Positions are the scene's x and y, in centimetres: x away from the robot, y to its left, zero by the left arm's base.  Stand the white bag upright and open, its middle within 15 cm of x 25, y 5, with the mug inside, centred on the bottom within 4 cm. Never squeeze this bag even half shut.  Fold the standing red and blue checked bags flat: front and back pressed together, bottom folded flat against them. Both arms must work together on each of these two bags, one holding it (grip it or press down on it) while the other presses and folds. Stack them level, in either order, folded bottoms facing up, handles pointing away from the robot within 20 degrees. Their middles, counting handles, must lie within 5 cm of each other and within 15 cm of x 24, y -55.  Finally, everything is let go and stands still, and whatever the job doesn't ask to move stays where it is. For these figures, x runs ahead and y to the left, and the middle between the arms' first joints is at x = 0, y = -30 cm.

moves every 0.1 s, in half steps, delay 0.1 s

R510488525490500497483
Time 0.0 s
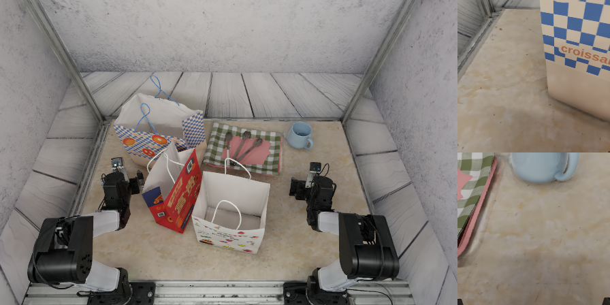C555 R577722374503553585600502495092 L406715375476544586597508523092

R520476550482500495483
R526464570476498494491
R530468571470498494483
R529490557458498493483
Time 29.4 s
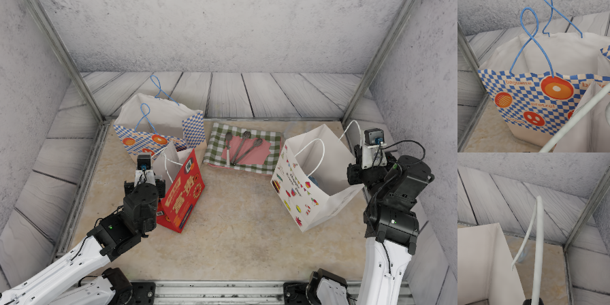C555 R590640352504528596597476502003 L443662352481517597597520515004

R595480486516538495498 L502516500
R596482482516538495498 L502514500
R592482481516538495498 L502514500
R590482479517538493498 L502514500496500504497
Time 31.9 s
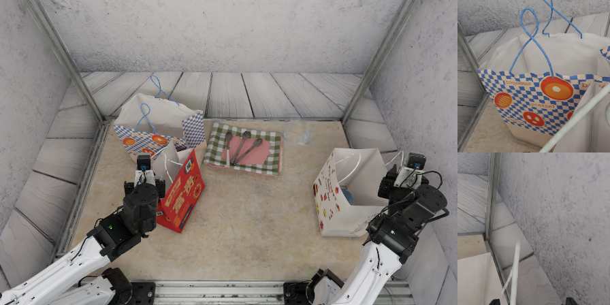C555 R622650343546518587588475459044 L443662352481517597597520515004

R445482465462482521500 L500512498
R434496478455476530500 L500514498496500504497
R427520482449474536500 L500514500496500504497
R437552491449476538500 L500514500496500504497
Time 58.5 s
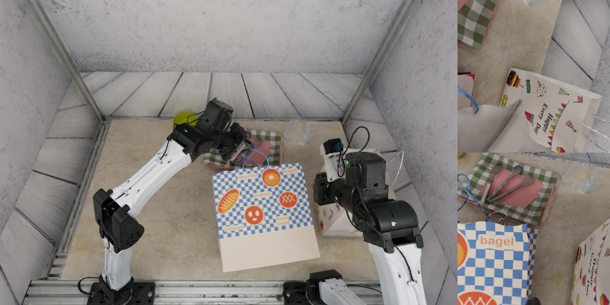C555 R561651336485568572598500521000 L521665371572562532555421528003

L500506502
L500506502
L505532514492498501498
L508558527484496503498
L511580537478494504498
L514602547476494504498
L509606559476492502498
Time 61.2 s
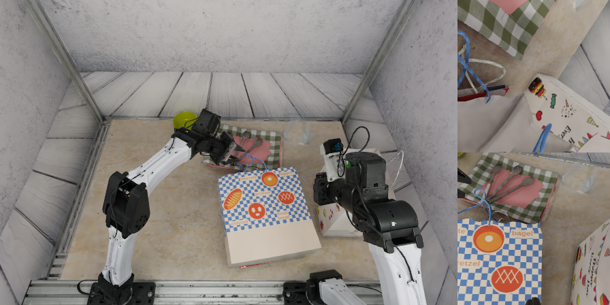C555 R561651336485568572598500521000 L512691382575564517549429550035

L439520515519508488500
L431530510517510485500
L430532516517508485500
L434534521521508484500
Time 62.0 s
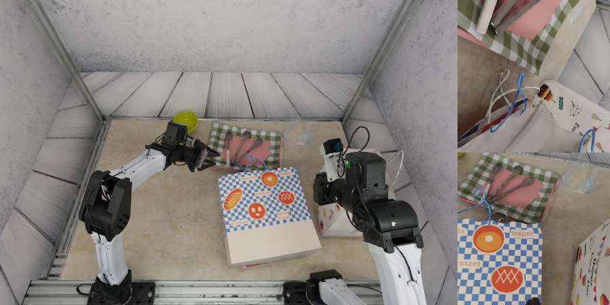C555 R561651336485568572598500521000 L493703384582553521541419543035

L513552509508510495500
L518562505504510496500
L522560504504508498500
L524558500504508498500
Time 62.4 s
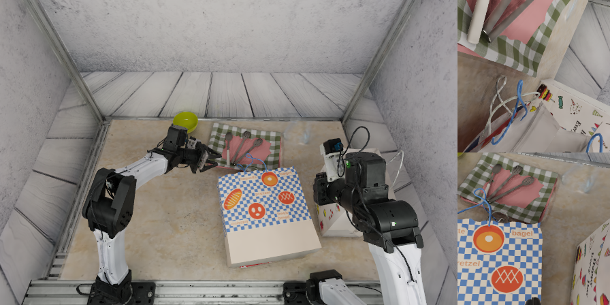C555 R561651336485568572598500521000 L495707385585548521538415537035

L522558500502508498500
L516554501500506500500
L512550501498506500500
L512550499
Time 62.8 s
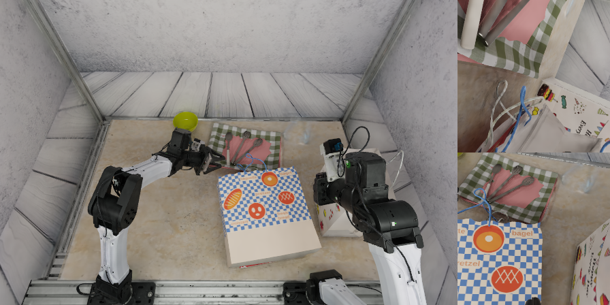C555 R561651336485568572598500521000 L498710385587545520537413533035

L512552497498506500500
L514554497498506502500
L508550497
L504544496496502502500
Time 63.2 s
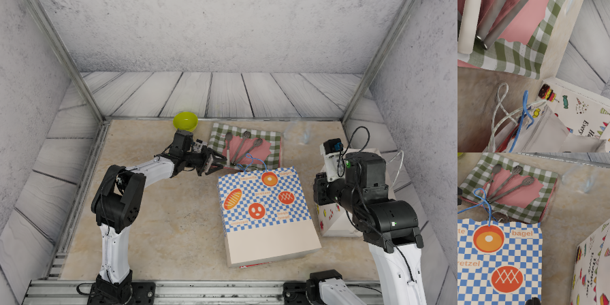C555 R561651336485568572598500521000 L499712386588544520537412531035

L502538498
L500538498494502503500
L500538498494502503500
L500538498494502503500
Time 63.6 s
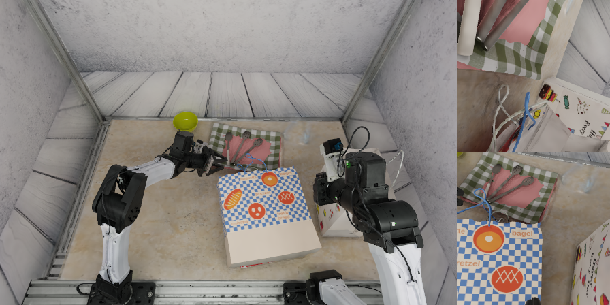C555 R561651336485568572598500521000 L500713386588543520537412530035

L500538498494502503500
L500538498494502503500
L500538498492502503500
L500538498494502503500
L500532498494502503500
L500522498
L502520498
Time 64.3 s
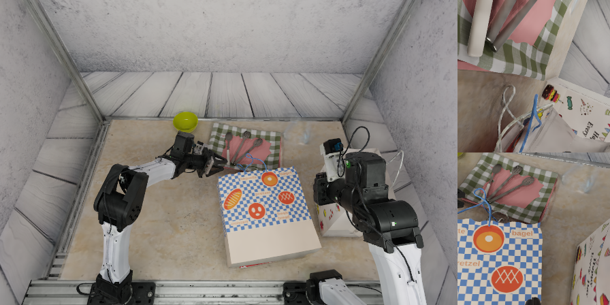C555 R561651336485568572598500521000 L500715385588544519537413531035

L500520498
L500520500
L500520498
L500520498
L500520498
L500520498
L500520498
L500518498
L500514500
L502504500
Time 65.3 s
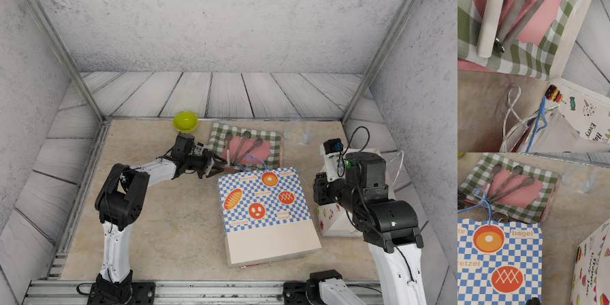C555 R561651336485568572598500521000 L500718385587545518538414533035

hold
L502494504
L502494504
R488516501486500497500 L526490520508498501500
R476534504475500492500 L551488538514494503500
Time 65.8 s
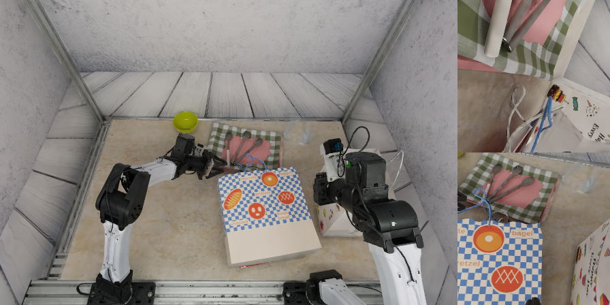C555 R560651336484568571598500522000 L500718385587546517539414533035

R474538504471502492500 L559488545516492503500
R467554507461504487500 L555492541512492505500
R460556503455504484500 L541498535508490503500
R448554502453502484500 L527500532506490502500
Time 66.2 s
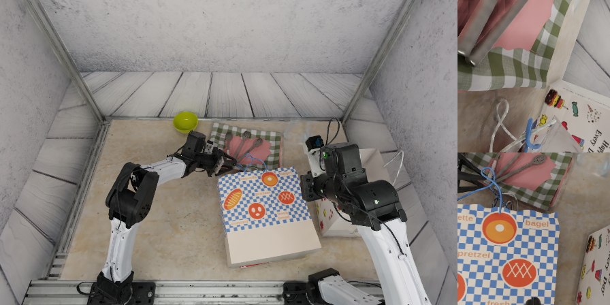C555 R552658339485581556596499527000 L510718388587546518540412527035

R448554500453502484500 L516504523504490502500
R468544495463504487500 L510500521504492502500
R469546491465504489500 L507498517502492500500
R467546491467502491500 L507498515502494500500
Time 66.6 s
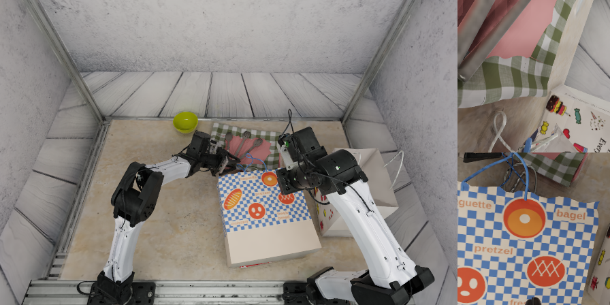C555 R542665341490592538595498530000 L513720389586547519541413527035

R473536492474500494500 L505500512500494500500
R477542492474500494500 L505502510
R481542490476500494500 L505500510
R479542490476500494500 L505500510500496500500
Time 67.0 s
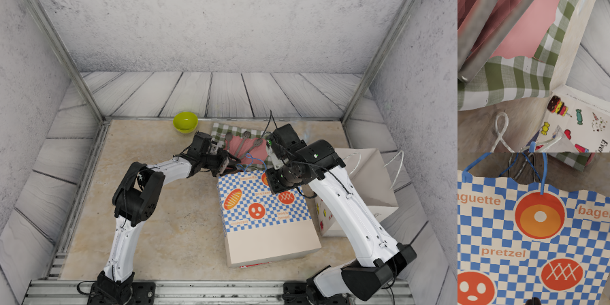C555 R537671341492596528595498532000 L513721389586547518541413528035

R485534491480500496500 L505498512
R489528491482502497500 L503500512
R491524491484502497500 L503498510
R491526491484500495500 L503498508
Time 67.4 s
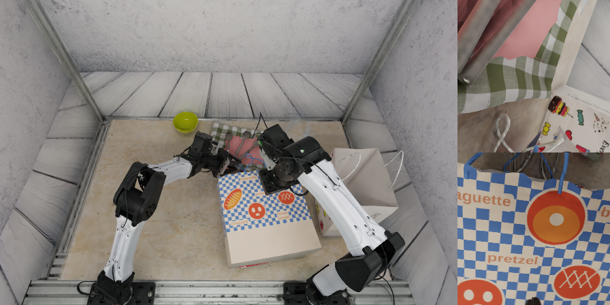C555 R534676342494598521595499532000 L513722389586547518541414529035

R491524491486500495500 L503498508
R493520491486500497500 L503498508
R495520492488500497500 L503500508
R495520492486502497500 L503500508
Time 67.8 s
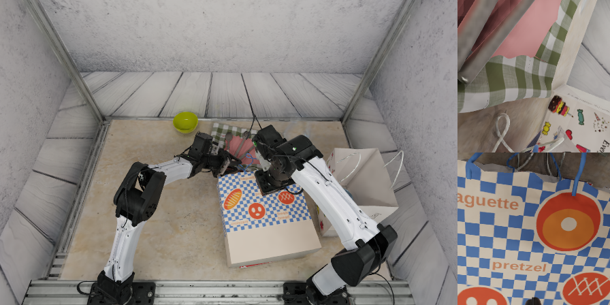C555 R533678342494598517594499533000 L514722388586547518542414529035

R495520492488502495500 L503500508
R497516492490502495500 L501500508500496500466
R501510492492502497500 L501500510500496500466
R505506492492502497500 L499500510500496500486
